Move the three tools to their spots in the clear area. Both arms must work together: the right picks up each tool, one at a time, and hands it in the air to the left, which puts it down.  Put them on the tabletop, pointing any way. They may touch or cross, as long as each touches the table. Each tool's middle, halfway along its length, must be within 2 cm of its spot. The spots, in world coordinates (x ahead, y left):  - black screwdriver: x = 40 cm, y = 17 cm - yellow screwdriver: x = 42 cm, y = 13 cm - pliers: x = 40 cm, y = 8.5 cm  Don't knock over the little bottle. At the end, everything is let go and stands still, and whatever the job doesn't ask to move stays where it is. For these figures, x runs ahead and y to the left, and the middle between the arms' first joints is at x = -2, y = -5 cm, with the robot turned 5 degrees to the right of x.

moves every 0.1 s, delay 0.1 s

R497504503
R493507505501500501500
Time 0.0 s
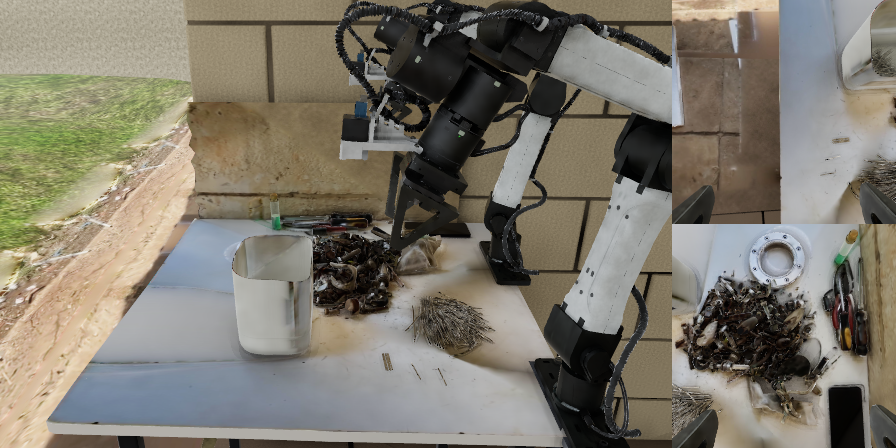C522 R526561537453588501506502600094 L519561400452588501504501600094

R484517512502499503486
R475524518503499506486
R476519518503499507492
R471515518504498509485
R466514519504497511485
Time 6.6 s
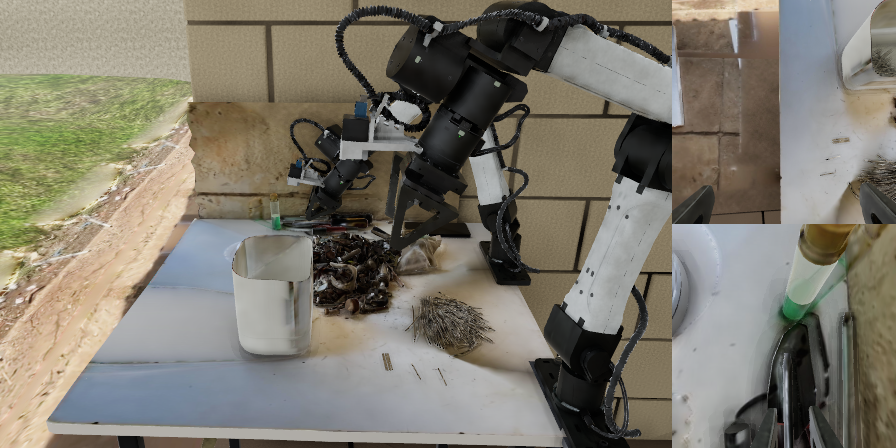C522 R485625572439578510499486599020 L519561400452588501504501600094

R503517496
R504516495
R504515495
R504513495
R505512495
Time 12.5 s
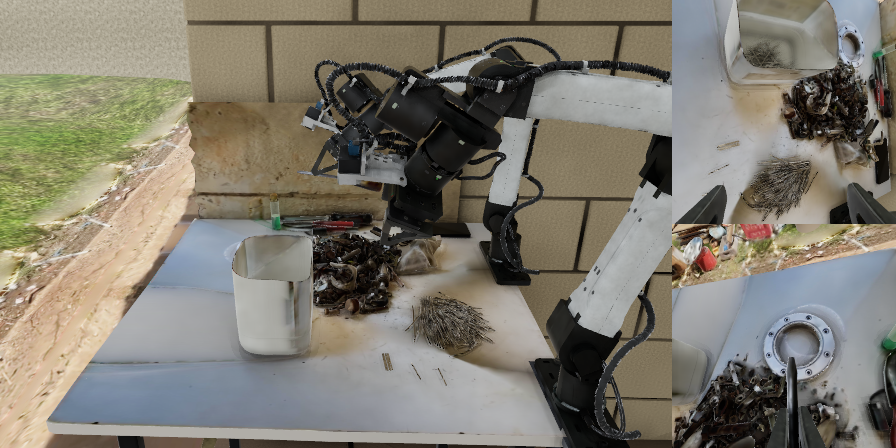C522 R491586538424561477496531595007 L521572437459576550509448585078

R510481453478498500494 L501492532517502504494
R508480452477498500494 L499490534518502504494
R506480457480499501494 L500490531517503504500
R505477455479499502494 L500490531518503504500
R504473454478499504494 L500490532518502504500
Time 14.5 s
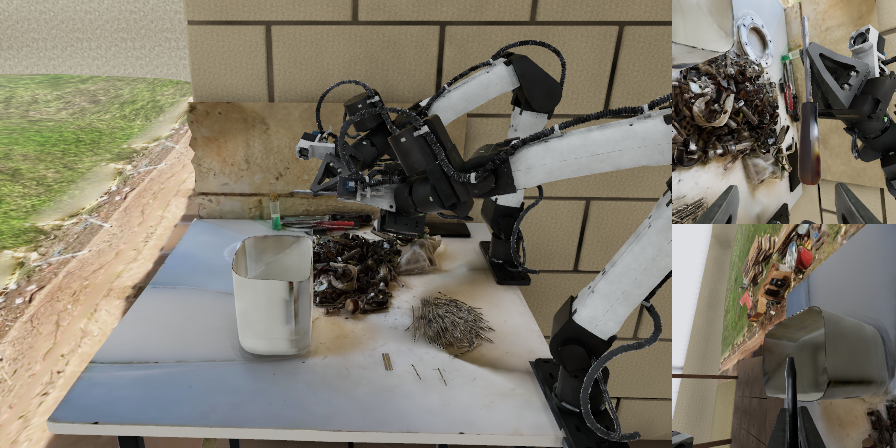C522 R492580490430535438498586551007 L521578468461541583511413548062

R503479487493500505494 L502491511507503503500
R503480487493500505494 L503493511507503503500
R502481491495500505494 L503493509505503502500
R502483495496501505494 L502493508504503502500
R502484497497501505494 L501492506504503502500
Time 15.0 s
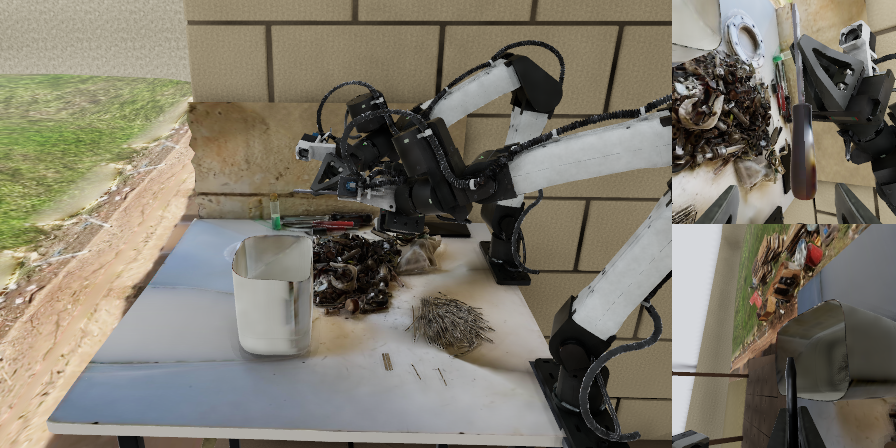C522 R493578487430531435497589546007 L522578470461537584512411545062

R502485497497501504494 L501492506504503503500
R502485497498501504494 L502493506503503503500
R502485497498501504494 L502493505503503502500
R502485497498501504494 L502494505503503502500
R502485497498501504494 L502494505503503502500
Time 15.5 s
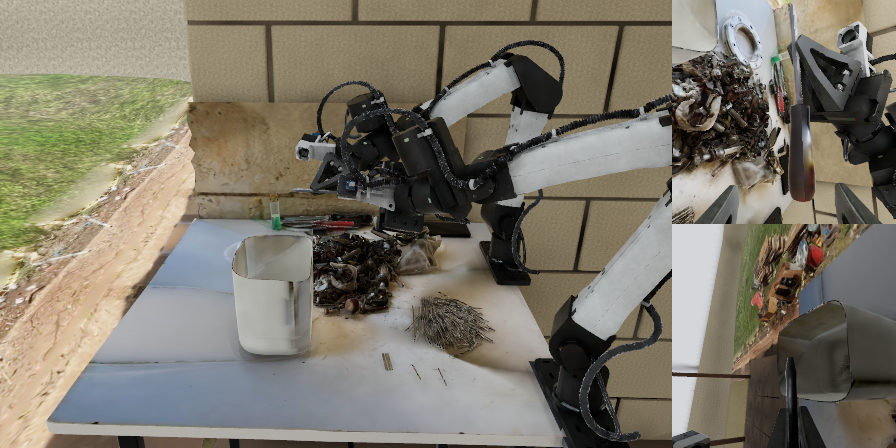C522 R493578486430530435497589545007 L521577471461536585513411544062

R502485497498500505494 L502494505503503502500
R502485498498500505494 L502494505503503502500
R502485498498500505494 L502494505503503502500
R502486497498500504494 L502496504502502501500
R502486497498500504494 L502498503
R502486497498500504494 L502499502
R502486497498500504494
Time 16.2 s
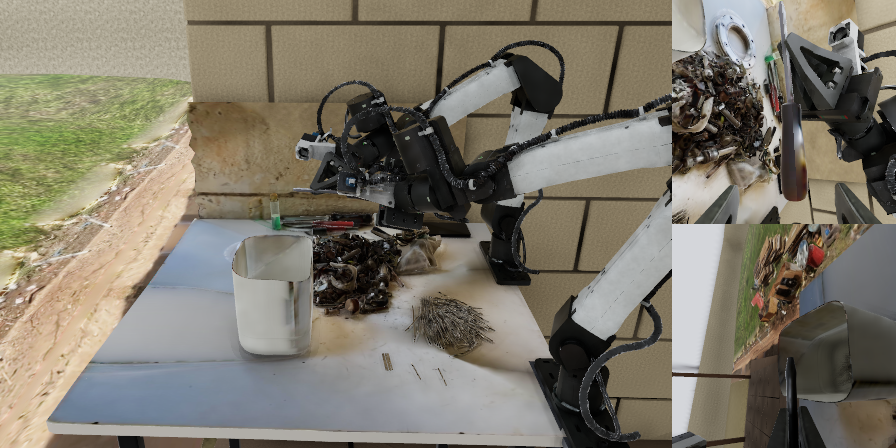C522 R493578486430530435497589545007 L522576472462534586515410542062

R502486497498500504494
R502487498499500504494
R503488498499500504494
R502489499499501503494
R502491500
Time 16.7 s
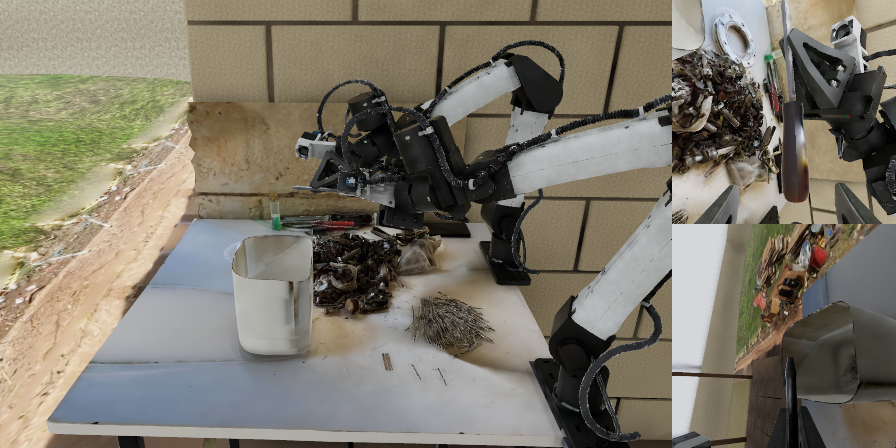C522 R493576486430528435495590544007 L522576472462534586515410542062

R502492500
R502493501
R502494501
R502494501
R502494501
R502494501 L499500503
R502494501 L499500506
R501496501 L497501514500499499500
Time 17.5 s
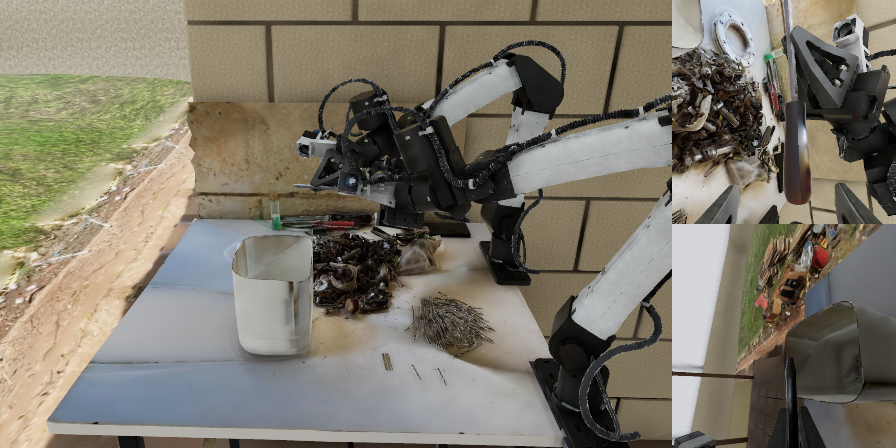C522 R493575486429527435495590543007 L522576472463534587515410542062

R500499500 L494502519
L491501514499497499500
R499503500 L488498512500495500500
R498503501500500499494 L486493511500494502500
R498503501 L487491514501495503500
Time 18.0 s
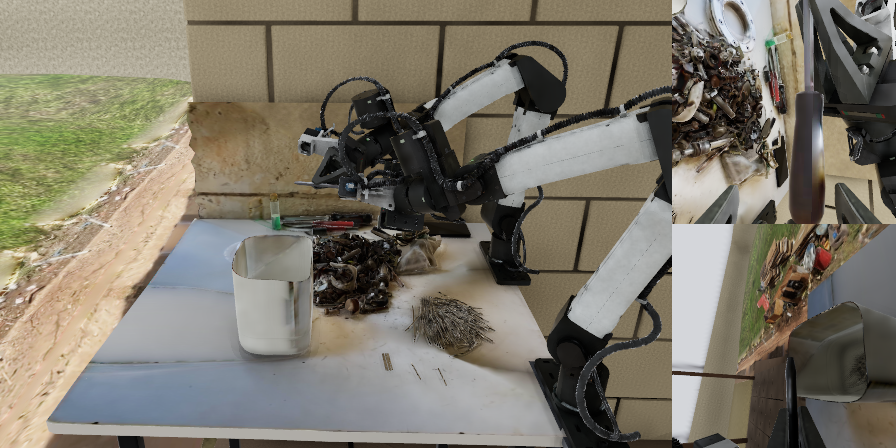C522 R493575485429526435493590543007 L524580479467537587511410542062

R498503501 L487490511501496504500
R498504501 L486489508501495504500
R498504501 L486488507501495505500
R498504501 L487489508501496505500
R497505501500500498494 L487489509501496504500
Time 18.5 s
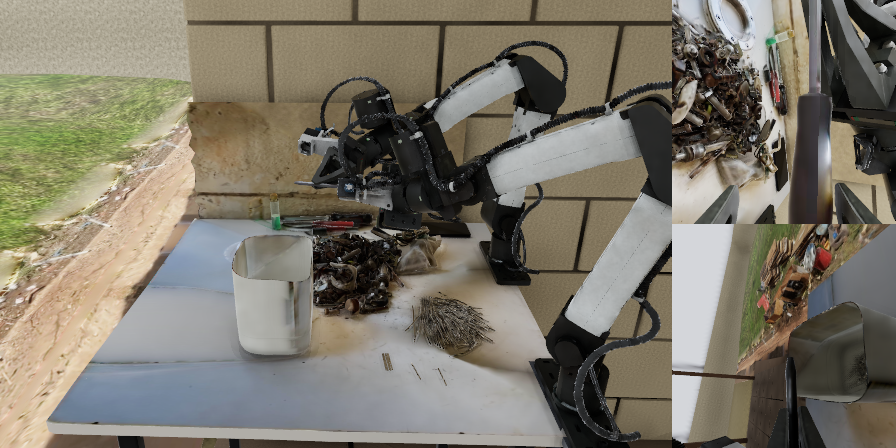C522 R493574485429526435493590543007 L524581483467537587511410543062

R497505501 L487490508501496504500
R497505501 L487489507502496504500
R497505501 L488487504502496504500
R497505501 L488487502501496504500
R497505501 L489488501501496504500
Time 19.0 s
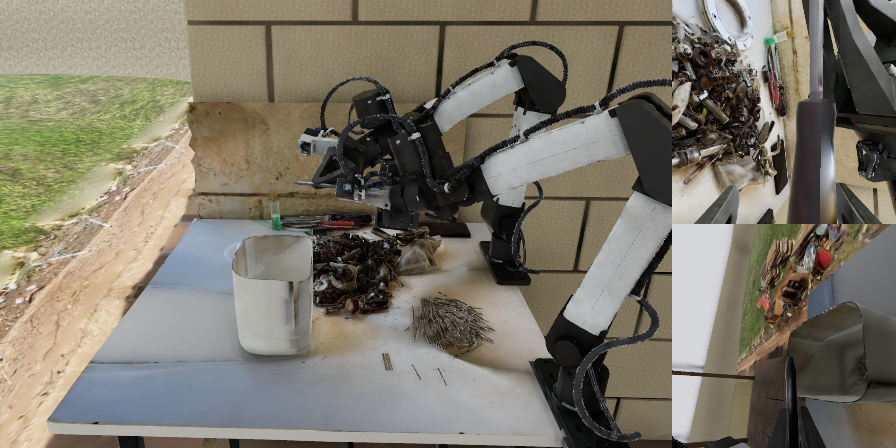C522 R493574485429526435493590543007 L523582485467537587511410543062

R497505501 L489488501501496504500
R497505501 L490488502501496504500
R498504500 L490489501501497504500
L490489501501497504500
L490489501501497503500
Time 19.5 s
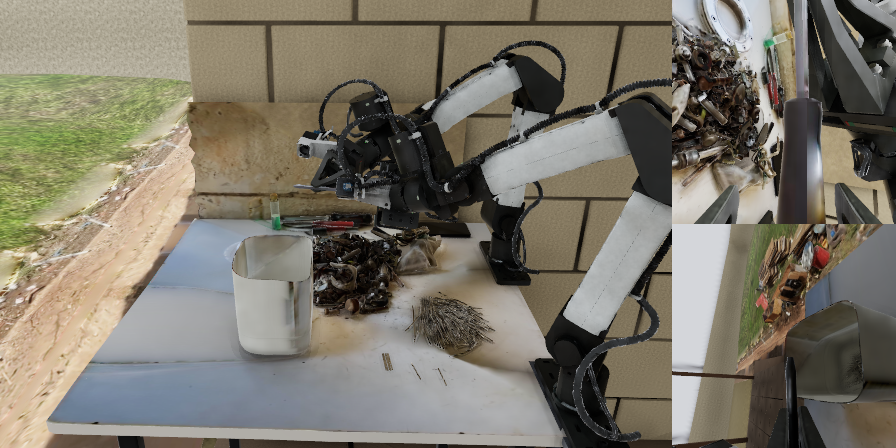C522 R493576485429527435495590543007 L523582486466537587511410542062

L490490500501497503500
L490490500500497503500
L490490500500497503500
L490490500500496503500
L490490500500496503500
L490490500500497503500
L490490500501497503500
L490490501501497503500
L490490501500497503500
L490490500500497503500
L490490500500497503500
L490490500500497503500
L490490500500497503500
L490489500500497503500
L492492500500497503500
L495497499
L496501498
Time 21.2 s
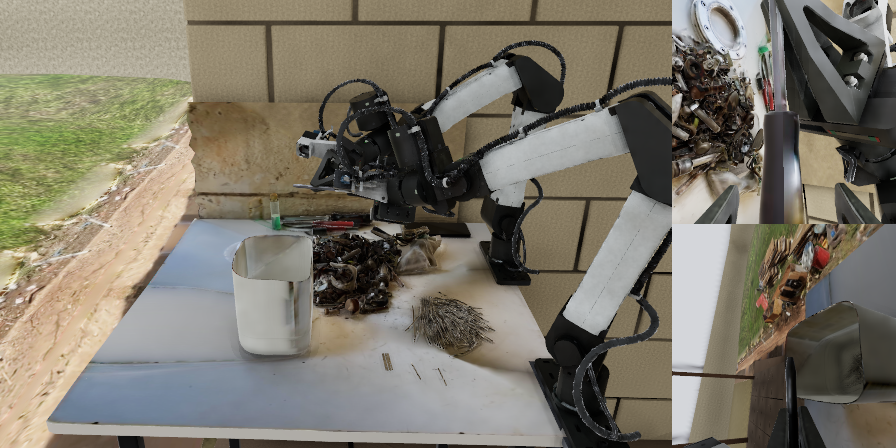C522 R493576485429527435495590543007 L521579486465535587513410541062

L497501498
L497501499
L497501499
L497501499499499500460
L497501499500499500460
L498500499500499500460
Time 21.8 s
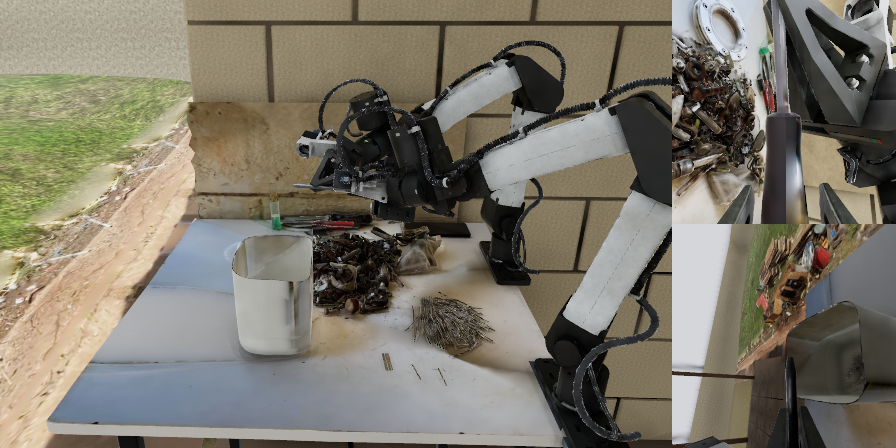C522 R493576485429527434495590543007 L521579486464535586512410542034

L498499499500499501475
L498499499500499501476
L498499499500499501476
R501501500501500500522 L498500499
R501500500500500500522 L498499499
R500501500500500500516 L498499499
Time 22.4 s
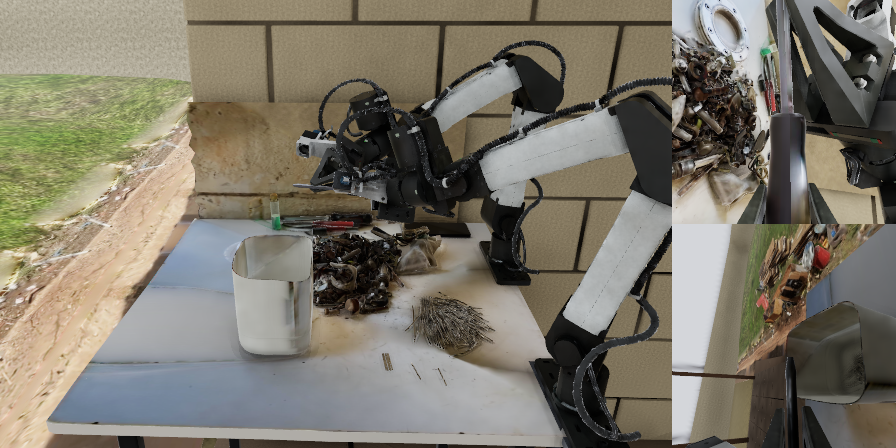C522 R493575485430527434495590543027 L521579486464535586512410542026

R500501501 L498499499
L498499499
L498499499
R501500506 L499499494
R501499511 L499498489
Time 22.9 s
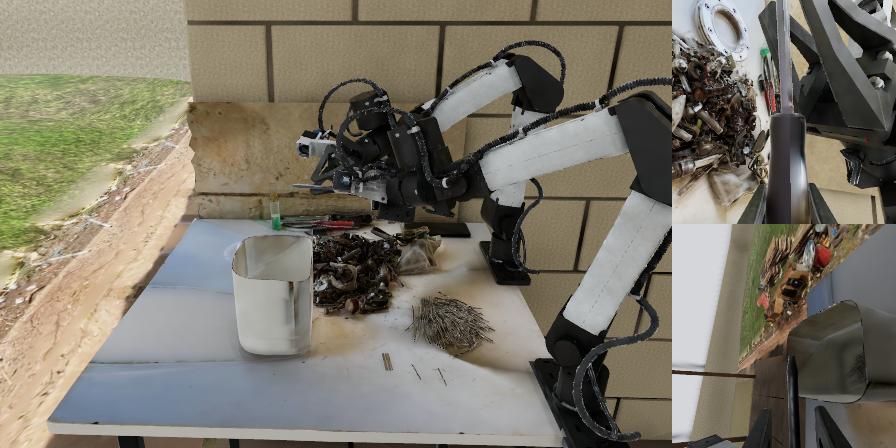C522 R493575485430527434494590542027 L521579486464535586512410542026

R503499525504500499500 L499498475497499501490
R505500537507500498500 L500498461495499501490
R506500533507500499500 L505497465495501501490
R511506529510498498500 L509497464491503502490
R515511527514497497500 L510502464487504502490
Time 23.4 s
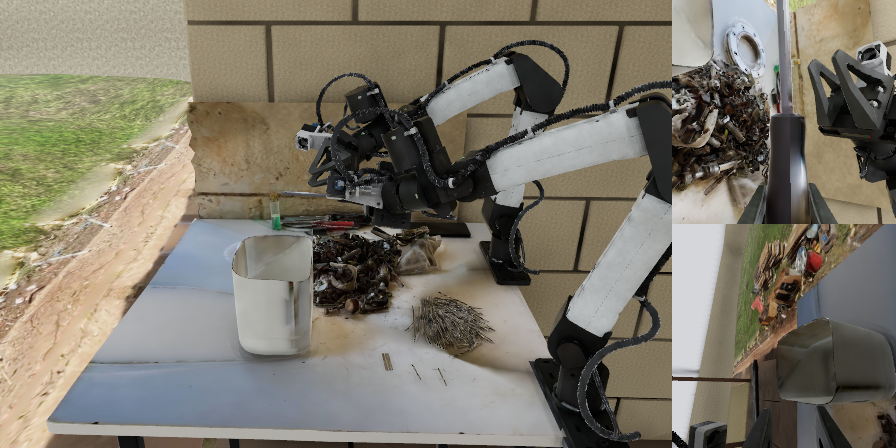C522 R492576496429531437498589546027 L517579474458539582510412547026

R515511531516497497500 L508502459485503501490
R515513535518497496500 L506498456484503502490
R516517534519496495500 L507496456484504503490
R516520532518496494500 L509498458484504502490
R516525532518496493500 L511500458483504501490
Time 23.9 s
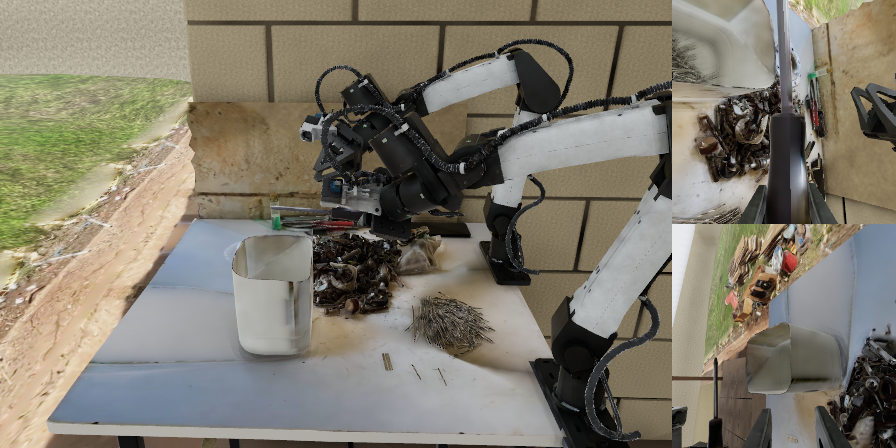C522 R494577509430543443500580561027 L513580458454553571509423563026

R516530533518496491500 L512501458483504501490
R515530534518497491500 L510500459483504501490
R515530536519497491500 L508503457482503501490
R516530538520498491500 L507506456481502500490
R515529536519498490500 L506509458482501499490
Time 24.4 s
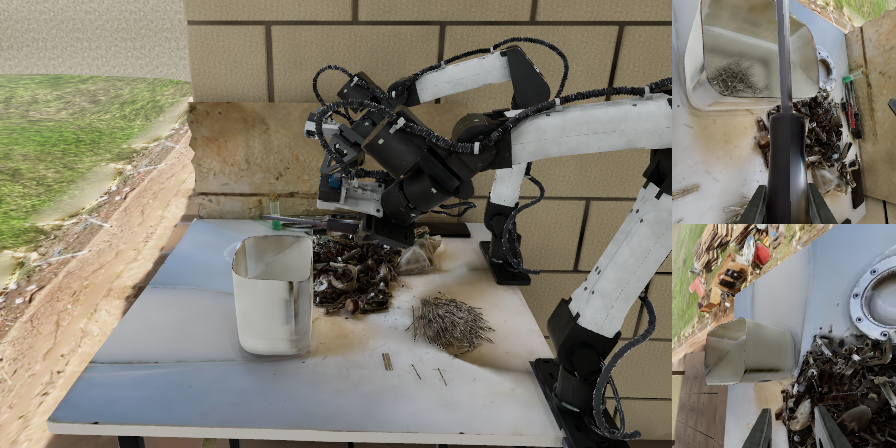C522 R497583524434558453502565576027 L511579439450565557510439578026

R516530538520498490500 L504515459481501497490
R516531540521498489500 L502519459480501496490
R516530537519498490500 L502519464482501496490
R516531538519498489500 L500524467481501495490
R516533539520498488500 L498528469480500495490
